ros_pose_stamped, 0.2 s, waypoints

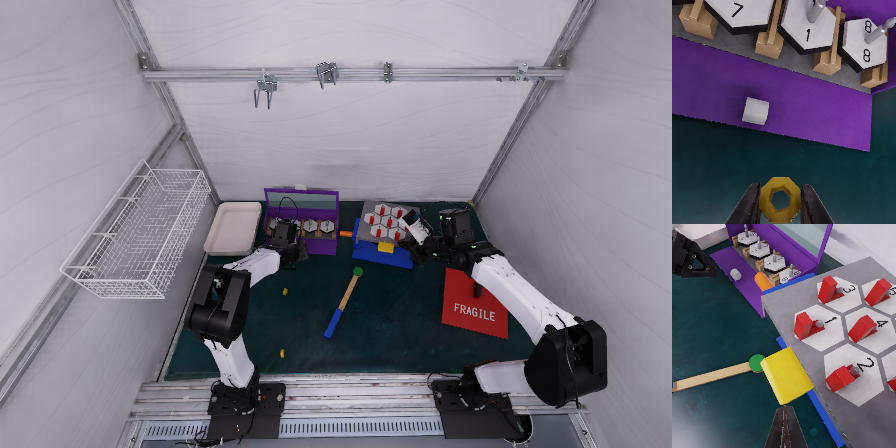R 361 -141 228, 55 60 -58, 74 -68 0, 0. L 442 191 82, 61 -17 -77, 8 -96 28, 22. Camera -133 64 887, 66 -1 -75, -2 -100 0
right_pose: {position: {x: 0.3608, y: -0.1407, z: 0.2283}, orientation: {x: -0.815, y: -0.358, z: -0.418, w: 0.184}}
right_gripper: {position: 0.0004}
left_pose: {position: {x: 0.4421, y: 0.1905, z: 0.0818}, orientation: {x: 0.937, y: 0.082, z: 0.317, w: 0.119}}
left_gripper: {position: 0.0220}

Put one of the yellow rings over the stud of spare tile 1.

right_pose: {position: {x: 0.3608, y: -0.1406, z: 0.2284}, orientation: {x: -0.815, y: -0.357, z: -0.417, w: 0.184}}
right_gripper: {position: 0.0002}
left_pose: {position: {x: 0.4853, y: 0.1841, z: 0.1057}, orientation: {x: 0.895, y: 0.001, z: 0.434, w: 0.101}}
left_gripper: {position: 0.0176}
